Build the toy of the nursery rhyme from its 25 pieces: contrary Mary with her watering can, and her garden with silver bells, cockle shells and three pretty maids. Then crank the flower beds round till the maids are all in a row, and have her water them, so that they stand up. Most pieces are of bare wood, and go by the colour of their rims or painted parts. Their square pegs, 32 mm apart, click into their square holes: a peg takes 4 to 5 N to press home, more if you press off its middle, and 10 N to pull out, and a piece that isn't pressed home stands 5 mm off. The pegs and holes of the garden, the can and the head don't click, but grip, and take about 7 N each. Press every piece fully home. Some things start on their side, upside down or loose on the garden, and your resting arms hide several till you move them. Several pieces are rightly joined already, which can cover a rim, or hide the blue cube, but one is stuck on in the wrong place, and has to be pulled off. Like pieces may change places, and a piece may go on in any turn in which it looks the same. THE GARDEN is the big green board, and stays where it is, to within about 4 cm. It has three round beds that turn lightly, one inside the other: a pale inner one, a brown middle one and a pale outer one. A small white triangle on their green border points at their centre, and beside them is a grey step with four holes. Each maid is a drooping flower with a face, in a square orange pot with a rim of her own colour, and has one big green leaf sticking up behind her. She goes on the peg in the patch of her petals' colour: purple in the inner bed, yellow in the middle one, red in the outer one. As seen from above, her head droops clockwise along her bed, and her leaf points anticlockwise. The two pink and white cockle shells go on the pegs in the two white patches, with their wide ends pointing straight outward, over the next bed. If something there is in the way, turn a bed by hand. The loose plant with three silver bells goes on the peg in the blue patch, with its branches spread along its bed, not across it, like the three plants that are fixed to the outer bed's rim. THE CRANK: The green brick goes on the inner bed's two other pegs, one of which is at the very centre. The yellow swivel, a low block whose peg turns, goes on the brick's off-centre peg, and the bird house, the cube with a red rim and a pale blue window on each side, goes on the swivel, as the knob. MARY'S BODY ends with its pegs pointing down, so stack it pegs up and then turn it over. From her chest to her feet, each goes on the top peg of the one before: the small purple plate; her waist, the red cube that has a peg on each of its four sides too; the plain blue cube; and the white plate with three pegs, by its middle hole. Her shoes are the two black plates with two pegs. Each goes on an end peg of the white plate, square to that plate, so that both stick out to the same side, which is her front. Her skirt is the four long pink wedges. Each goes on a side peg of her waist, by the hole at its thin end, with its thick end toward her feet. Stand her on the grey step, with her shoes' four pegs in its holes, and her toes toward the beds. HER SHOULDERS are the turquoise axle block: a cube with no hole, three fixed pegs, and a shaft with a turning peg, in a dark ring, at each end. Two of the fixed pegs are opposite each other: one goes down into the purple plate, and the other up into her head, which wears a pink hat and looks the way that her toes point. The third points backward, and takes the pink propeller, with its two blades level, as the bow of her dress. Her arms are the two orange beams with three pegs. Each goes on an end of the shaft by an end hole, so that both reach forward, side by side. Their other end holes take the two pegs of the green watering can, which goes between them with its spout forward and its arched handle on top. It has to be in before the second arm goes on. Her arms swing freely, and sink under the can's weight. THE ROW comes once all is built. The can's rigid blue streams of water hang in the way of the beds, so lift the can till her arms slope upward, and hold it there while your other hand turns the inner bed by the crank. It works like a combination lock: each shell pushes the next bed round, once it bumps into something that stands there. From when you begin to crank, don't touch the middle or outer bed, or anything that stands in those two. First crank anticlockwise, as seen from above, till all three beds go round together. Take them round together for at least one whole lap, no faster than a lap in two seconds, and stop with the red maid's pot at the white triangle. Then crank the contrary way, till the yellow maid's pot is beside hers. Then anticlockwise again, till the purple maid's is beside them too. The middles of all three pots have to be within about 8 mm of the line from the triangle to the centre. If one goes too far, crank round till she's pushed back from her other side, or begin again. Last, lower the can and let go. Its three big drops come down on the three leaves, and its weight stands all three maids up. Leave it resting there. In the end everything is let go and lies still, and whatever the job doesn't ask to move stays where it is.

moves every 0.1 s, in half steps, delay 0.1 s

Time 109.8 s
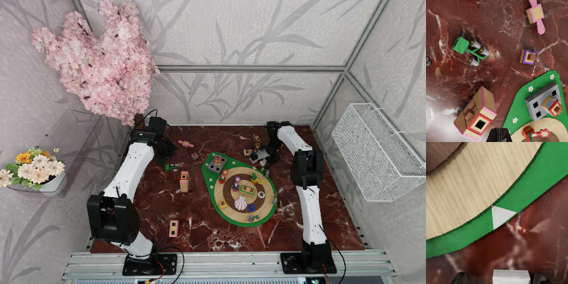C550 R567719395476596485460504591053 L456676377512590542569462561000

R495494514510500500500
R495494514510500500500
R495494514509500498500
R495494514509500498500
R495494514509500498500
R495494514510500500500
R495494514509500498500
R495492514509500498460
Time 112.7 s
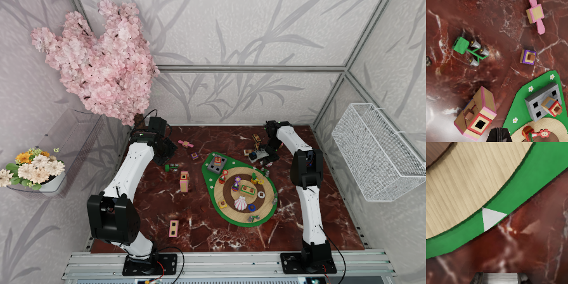C550 R566719397476596488460502592027 L456676377512590542569462561000

R500492500
R500492500
R501492502
R500492500
R500492500
R500470500
R500450497
R494406489506506501490
R491368479508510501490
R483340455511518501490
R472326441514524502490
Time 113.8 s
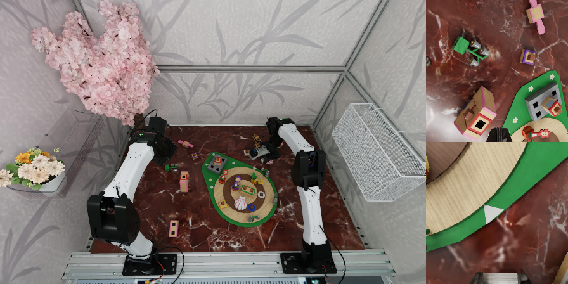C550 R566708396476597492464498593027 L456676377512590542569462561000

R462342413510532503490
R456372392502540503490
R458426375495548504490
R459462377494556505490
R467514386494556505490
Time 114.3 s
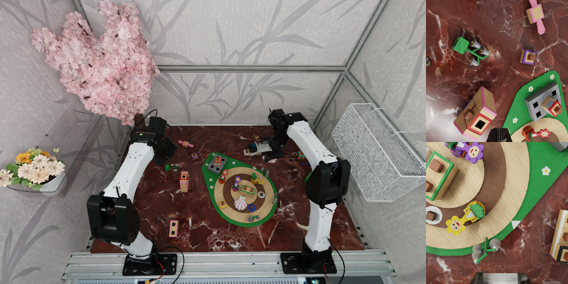C550 R558684374474597500485496599027 L456676377512590542569462561000

R470548404497556505490
R478586430498550504490
R481604456501542504490
R483598488507532505490
R485586507511522504490
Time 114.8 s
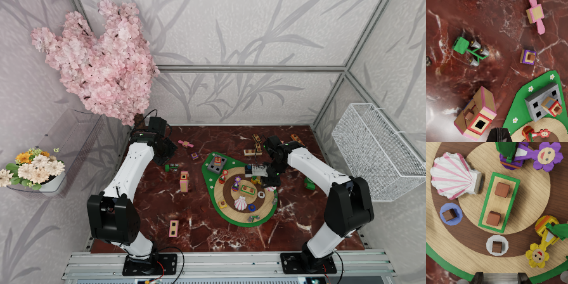C550 R556705352476597497513506599027 L456676377512590542569462561000

R484554522514514505490
R485536527514506505490
R489516524511504504490
R491506517507500502490
R493504511
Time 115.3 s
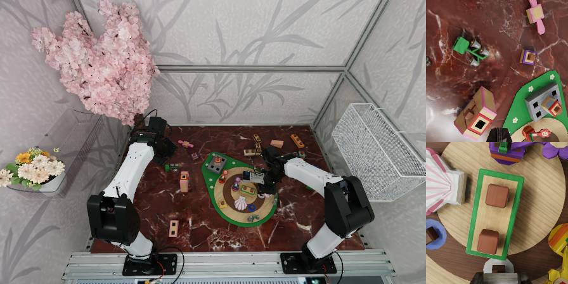C550 R554710354474596504518501598027 L456676377512590542569462561000

R495504507
R495504504
R497504502
R497504502
R497504502
R497504502
R497504502
R497504502
R497502502
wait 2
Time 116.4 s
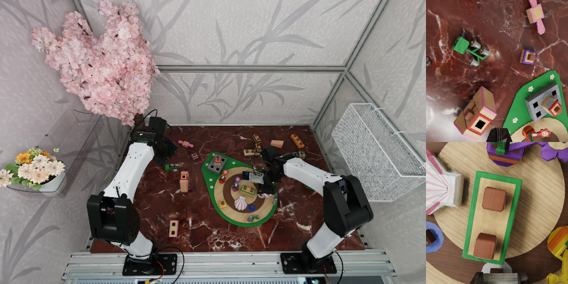C550 R554711354474597503517502598027 L456676377512590542569462561000

R498498504
R498498504
hold
R498498504
R500498503
R500496503
R498496501
R498496501
R498496501
R500496503
R500496503
R500496503
R500496503
R500498503
R500500500
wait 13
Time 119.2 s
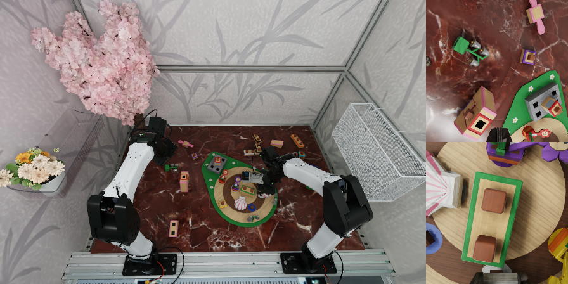C550 R554711354474597503517501599027 L456676377512590542569462561000

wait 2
R505502496
R509506495
R512508493503502500490
R513506497
R508502501
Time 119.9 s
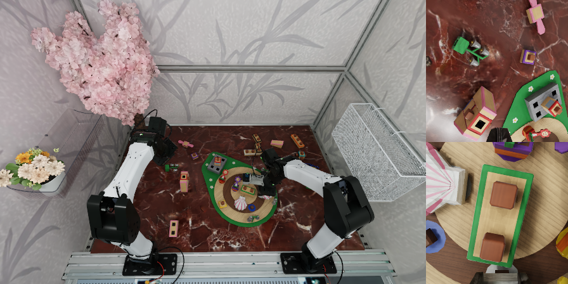C550 R555713352474597503517502598027 L456676377512590542569462561000

R506498508
R505498509
R505498506
R505498506
R507498505
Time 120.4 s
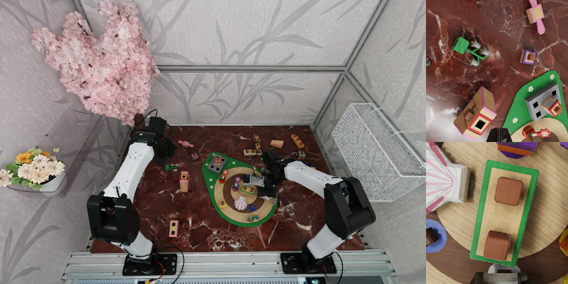C550 R555713352474597504518501598027 L456676377512590542569462561000

R507498505
R505498506
R507498505
R507498505
R505498506
R507498505
R505498506
R507498505
R507498505
R505498506
R504498505
R504498505
R505498506
R505498503
R505498503
R505498503
R505498506
R504498505
R504498505
R504498505
R504498505
R504500505
R505504506
R504504505
R502506503
R501506502
R501506502
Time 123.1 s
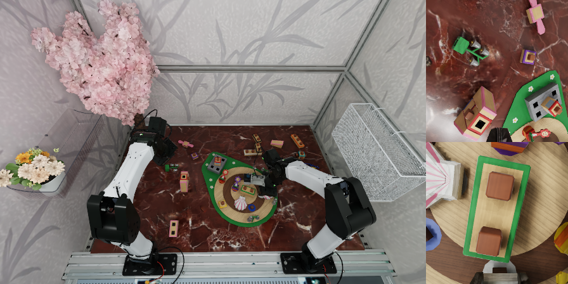C550 R556713353474596505518500598027 L456676377512590542569462561000

R503506500
R502506499
R502506499
R502506499
R502506499
R502506499
R502506499
R502506499
R502506499
R499504498
R499504498
R499504498
R499504498
R499504498
R499504498
R499504498
R499504498
R499504498
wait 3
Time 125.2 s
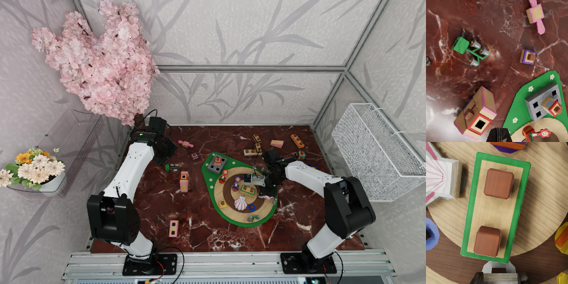C550 R556713353474596505518500598027 L456676377512590542569462561000

hold
hold
R497500500
hold
R496500498
R497500500
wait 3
R496504498
R495506497
R496510495
R498510497
R500508500
R498508501
R500506500
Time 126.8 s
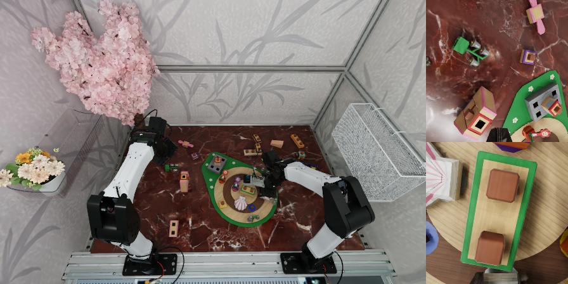C550 R556715353474596505518500598027 L456676377512590542569462561000

R499506498
R499506498
R499504498
hold
hold
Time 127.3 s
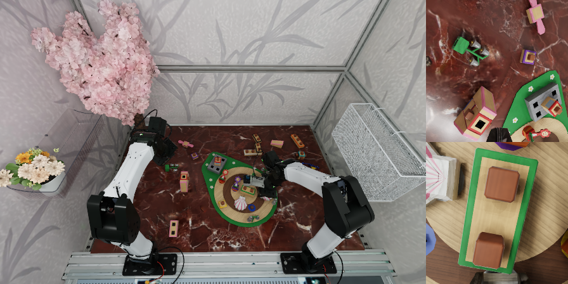C550 R556716353474597505518500598027 L456676377512590542569462561000

hold
R499504498
R499508498
R504516492496500498490
R508524484492500496490
R513532475487500493490
R520542467483500488490
R525544460479500486490
R530548451476500483490
R530548451478500484490
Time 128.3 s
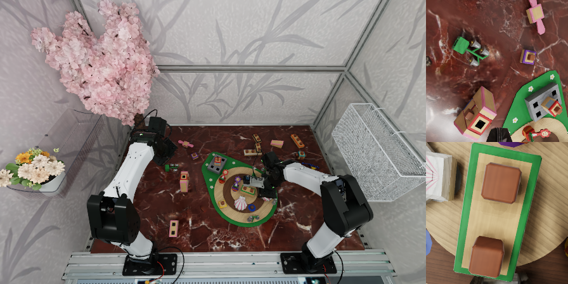C550 R556717353474597505518500598027 L456676377512590542569462562001

R530546451478500484490
R520534464484500490490
R513520477489500493490
R505510486495500497490
R500500497500500500490
hold
hold
R502500496
R501500494
R502500496
R502500496
R502500496
R500500497
R502500496
R500500497
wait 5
R500500497500500500514 L498472494500502503514
R500500497500500500513 L497446490501504504514
R505482496500500500512 L496412488502522516540
R510460500 L495398484502538529536
R514440499 L495424484498554542525
R518418504 L495460481491564553507
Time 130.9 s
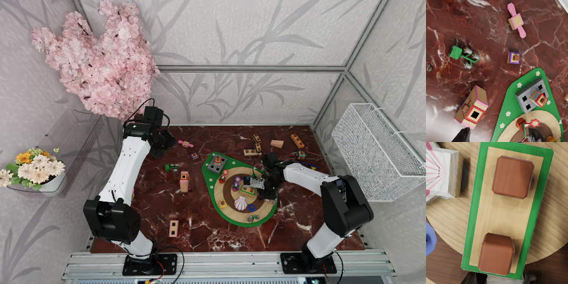C550 R557716351475597502518502598039 L456657378511587548579463549049

R531394517510508503500 L495498487483570559500
R544382524514516502500 L492512493480572562500
R557386527517524502500 L493516501480574562500
R563394529518532501500 L492518503481576560500
R559414527517532499500 L493524508481576560500
